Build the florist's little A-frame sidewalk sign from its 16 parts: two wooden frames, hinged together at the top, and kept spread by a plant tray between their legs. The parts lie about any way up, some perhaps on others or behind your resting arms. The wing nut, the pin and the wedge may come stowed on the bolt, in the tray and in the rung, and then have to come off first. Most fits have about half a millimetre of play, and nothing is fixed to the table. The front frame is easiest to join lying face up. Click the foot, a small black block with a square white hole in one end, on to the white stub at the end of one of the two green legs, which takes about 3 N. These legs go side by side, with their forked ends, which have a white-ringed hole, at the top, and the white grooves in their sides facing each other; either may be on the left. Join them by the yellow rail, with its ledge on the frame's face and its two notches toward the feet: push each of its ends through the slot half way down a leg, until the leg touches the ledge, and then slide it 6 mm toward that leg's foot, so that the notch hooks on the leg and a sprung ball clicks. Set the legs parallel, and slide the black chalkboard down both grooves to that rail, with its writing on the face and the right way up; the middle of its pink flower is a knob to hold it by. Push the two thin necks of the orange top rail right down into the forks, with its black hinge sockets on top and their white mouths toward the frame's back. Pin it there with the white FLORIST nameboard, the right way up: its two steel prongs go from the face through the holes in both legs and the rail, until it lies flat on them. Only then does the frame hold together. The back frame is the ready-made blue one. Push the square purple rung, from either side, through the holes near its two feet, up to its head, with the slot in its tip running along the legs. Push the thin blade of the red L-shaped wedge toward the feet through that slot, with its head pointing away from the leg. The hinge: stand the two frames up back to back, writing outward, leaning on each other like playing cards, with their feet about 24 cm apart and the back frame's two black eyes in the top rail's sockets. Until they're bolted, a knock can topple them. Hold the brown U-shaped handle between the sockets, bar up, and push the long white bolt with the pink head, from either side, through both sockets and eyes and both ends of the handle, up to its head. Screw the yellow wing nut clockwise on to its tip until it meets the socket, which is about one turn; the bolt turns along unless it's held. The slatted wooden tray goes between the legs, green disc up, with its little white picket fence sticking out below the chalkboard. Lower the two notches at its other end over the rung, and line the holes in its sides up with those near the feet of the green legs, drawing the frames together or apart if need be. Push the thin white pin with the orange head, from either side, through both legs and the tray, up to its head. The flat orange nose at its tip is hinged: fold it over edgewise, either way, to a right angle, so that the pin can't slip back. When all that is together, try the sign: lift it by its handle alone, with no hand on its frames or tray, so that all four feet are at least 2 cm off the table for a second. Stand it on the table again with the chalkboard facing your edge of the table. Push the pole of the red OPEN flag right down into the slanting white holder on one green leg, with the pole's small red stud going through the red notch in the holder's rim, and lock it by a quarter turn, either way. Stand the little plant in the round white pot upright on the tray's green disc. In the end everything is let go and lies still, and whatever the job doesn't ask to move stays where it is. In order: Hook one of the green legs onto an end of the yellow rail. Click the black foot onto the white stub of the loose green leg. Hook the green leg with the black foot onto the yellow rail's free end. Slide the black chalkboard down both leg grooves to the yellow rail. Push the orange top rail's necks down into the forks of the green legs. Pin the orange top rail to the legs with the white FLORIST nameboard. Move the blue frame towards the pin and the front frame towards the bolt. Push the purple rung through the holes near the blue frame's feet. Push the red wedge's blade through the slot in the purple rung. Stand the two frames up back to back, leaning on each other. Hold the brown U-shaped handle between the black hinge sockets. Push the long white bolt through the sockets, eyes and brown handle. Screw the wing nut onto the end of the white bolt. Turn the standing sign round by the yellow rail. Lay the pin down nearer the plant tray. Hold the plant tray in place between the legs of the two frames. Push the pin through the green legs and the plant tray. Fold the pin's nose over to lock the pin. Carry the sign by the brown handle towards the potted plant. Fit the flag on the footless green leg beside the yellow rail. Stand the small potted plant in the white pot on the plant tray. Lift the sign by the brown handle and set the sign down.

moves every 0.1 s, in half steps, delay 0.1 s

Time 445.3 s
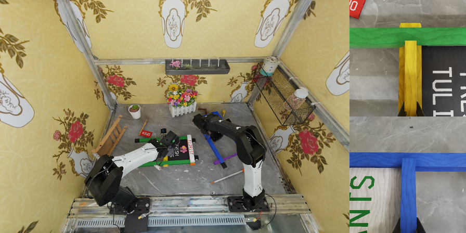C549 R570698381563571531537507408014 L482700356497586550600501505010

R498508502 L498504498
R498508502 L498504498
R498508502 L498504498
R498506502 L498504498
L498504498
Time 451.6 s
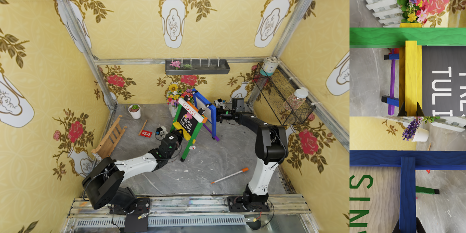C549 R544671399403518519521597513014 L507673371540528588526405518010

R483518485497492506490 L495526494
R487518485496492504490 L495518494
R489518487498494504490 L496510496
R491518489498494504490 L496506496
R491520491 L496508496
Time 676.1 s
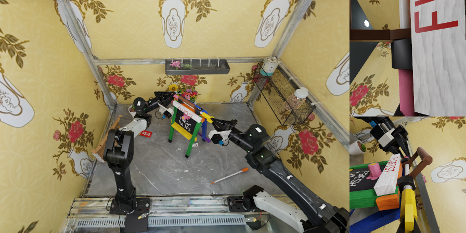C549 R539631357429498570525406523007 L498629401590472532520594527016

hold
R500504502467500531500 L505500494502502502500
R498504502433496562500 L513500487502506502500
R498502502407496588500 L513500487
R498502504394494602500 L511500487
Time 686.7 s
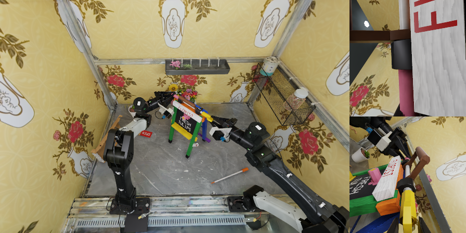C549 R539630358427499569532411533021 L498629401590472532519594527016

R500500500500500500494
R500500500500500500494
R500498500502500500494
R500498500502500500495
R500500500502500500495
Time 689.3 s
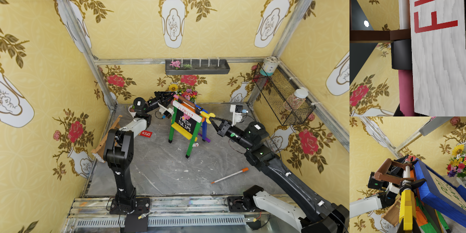C549 R538630359428498569546573550007 L498629401590472533519594527016

R497500506380496615500
R497500506380496615500
R497500506380496615500
R499500506413498584500
R498500504444498553500
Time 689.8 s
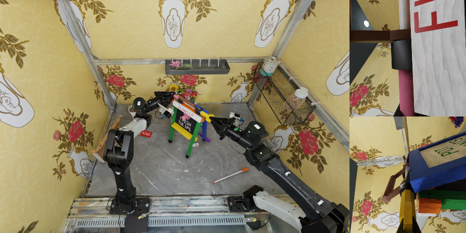C549 R538630359428498570484598486007 L498629401590472533519594527016

R498500504470500527500
R498500504485500513500
R498500504493502507500
R498500504494502505500
R498500504
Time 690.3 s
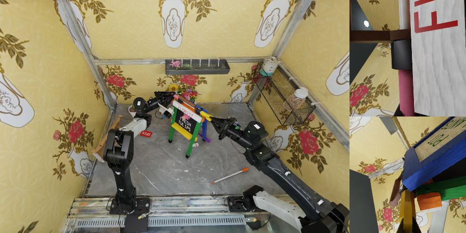C549 R538631359428499570468590469007 L498629401590472533519594527016

R498500504
hold
hold
hold
L500498496
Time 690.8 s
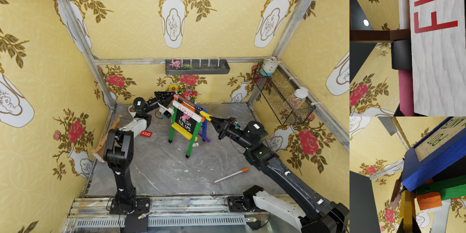C549 R538630360429499570467589468007 L498629402590472533520594527016

hold
R500498500502500500540 L500498496
R502498500502500500540
R502496498502500500540
R503490494504498500521
R503488494504498502512
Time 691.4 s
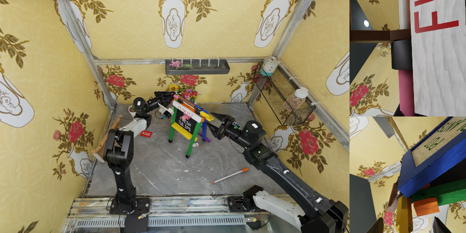C549 R538632361429501571468588467060 L498629401590472533520594527016

R503488494
R501488494
R500492496
R500494498
R498496498535500469500
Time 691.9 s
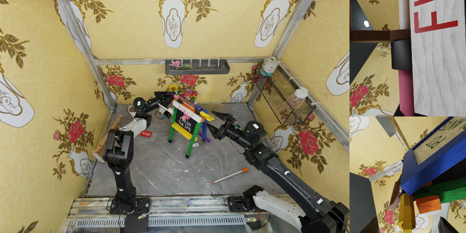C549 R538631360429500571467589467066 L498629401590472532520594527016

R498496498567502438500
R500496500593504412500
R500496500608504398500
R502496500613504392500
R500496500617504389500
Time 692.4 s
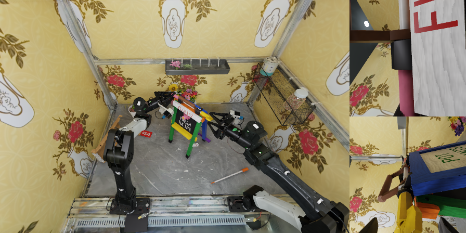C549 R538631360429499570506600508066 L498629401590472532520594527016

R500496500619504387500
R500498500619504387500
R500498500619506387500
R500498500619506387500
R500496500619506387500
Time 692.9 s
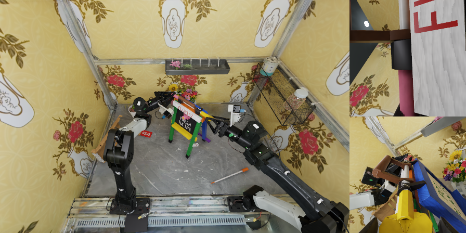C549 R538631360428499569560548564066 L498629401590472532520594527016

R502498502619506387500
R502498502619506387500
R502498502619506387500
R500498500619506387500
R500498500619506387500
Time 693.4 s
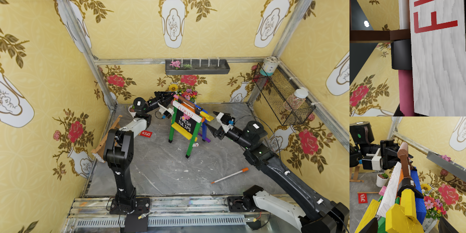C549 R537631360427500568560453564066 L498629401590472532520594527016

R502498502585504420500
R502498502552502451500
R502498502526502478500
R500498502511502489500
R500498502506500495500
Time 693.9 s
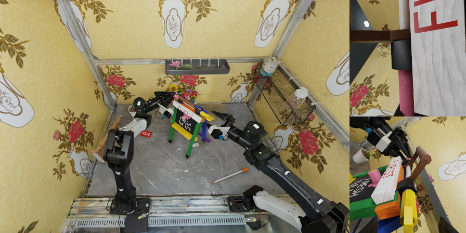C549 R537630359427500568532412534066 L498629401590472532520594527016

hold
hold
hold
R500500502498500502495
R500500502498500502495
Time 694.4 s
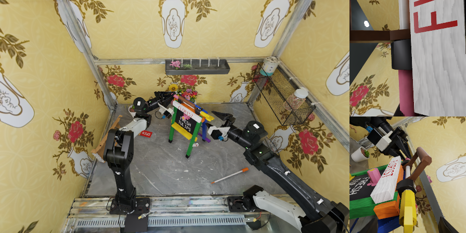C549 R537630359427500568530410532065 L498629401590472532520594527016

R500502500498500502494
R500502500498500502494
R498502500498500502494
R498504500498500502494
R500504500498500500494
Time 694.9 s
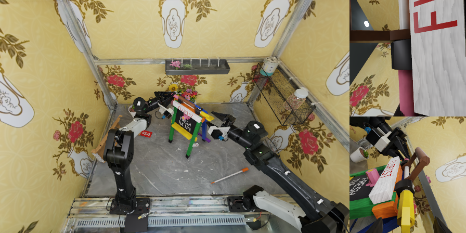C549 R537630359427499568531410531055 L498629401590472532520594527016

R500506500498500500494
R500506500498500500494
R500506500498500498494
R500506500498500498494
R500506500498500498494
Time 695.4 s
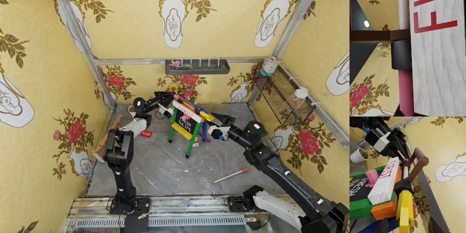C549 R537629359427499568532411532044 L498629401590472532520594527016

R500506500498500498494
R498506500498500498494
R500506500498500498494
R500506502498500498494
R500504502498500498494
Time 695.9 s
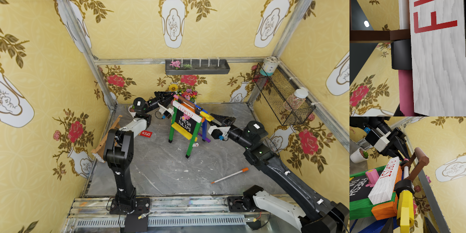C549 R537630359427499568531411532032 L498629401590472532520594527016

R500502500500500500494
R500502500500500500494
R500500500500500500494
R500500500500500500494
R500500500500500500494
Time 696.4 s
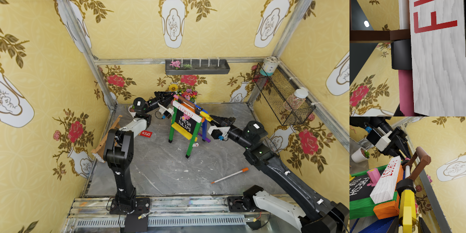C549 R537630359427500568531411533021 L498629401590472532520594527016

R500500500500500500494
R500498500502500500494
R500498500502500500495
R500498502502500500495
R500498502502500500507
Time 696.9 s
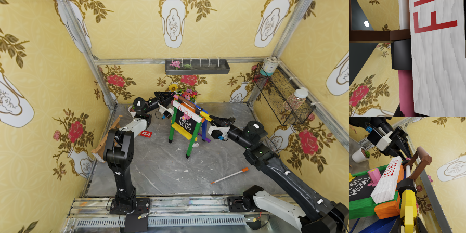C549 R537630359427500568531411533017 L498629401590472532520594527016

hold
hold
hold
R500498500472500529500
R500498500443498555500
R500498500419498579500
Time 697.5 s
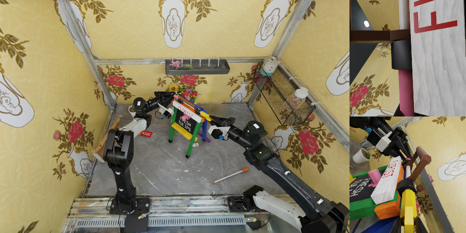C549 R537630359427500568535414538017 L498629401590472532520594527016

R498498500406496593500
R498498500398496599500
R498500500394496602507
R498500500393496604500
R498500502393496604507
